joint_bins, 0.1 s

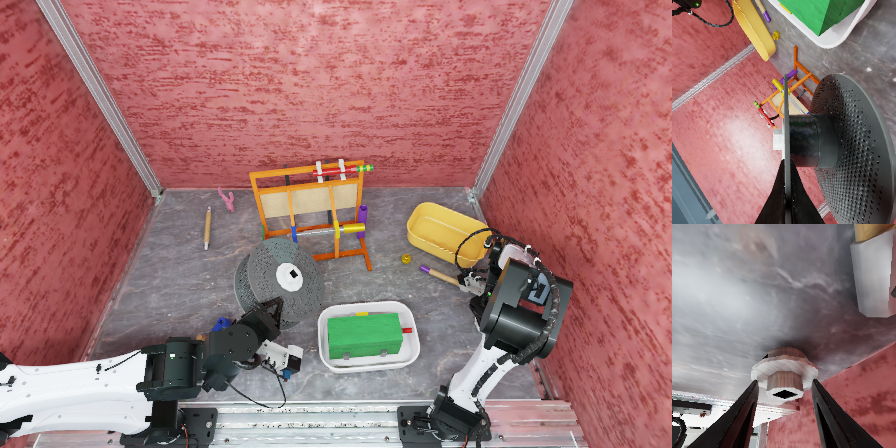R joints -29 104 65 -59 12 -56, 230 -469 37, -22 -12 -97, 47 -88 1, 53. L joints -78 54 39 -14 -47 102, 184 56 239, 84 -42 -33, 0 62 -78, 3. Camera -131 -60 883, 63 -1 -77, -1 -100 0

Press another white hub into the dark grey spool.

128 128 128 128 128 128 52 128 128 128 128 128 128 0
